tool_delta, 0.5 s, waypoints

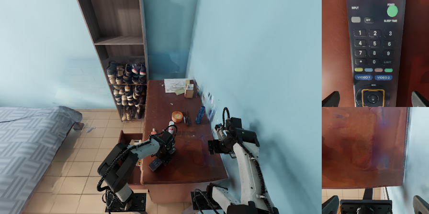R 306 639 298, 0 97 25, 100 0 2, 92. L 11 811 333, 14 98 13, 69 0 -72, 89. Camera 839, 0 72 70, 100 0 0

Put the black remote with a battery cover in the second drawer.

R500500500500500500501 L495501514499496501473
